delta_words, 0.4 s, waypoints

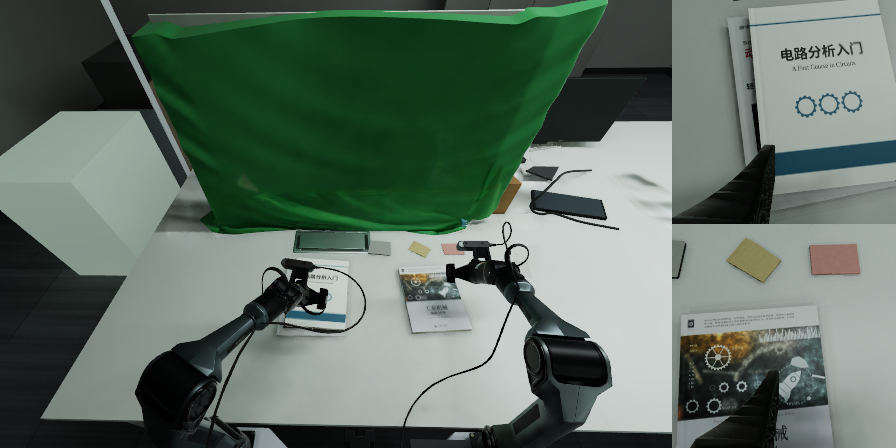R 390 783 498, 4 84 53, 100 -2 -3, 100. L -100 767 418, 10 88 47, 98 -1 -19, 93. Camera 906, -1 74 67, 100 1 0

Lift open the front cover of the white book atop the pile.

R right 22 down 33 away 106 ccw 1 tipleft 1 L right 89 down 19 away 52 tipaway 3 ccw 4 tipleft 6 close 1
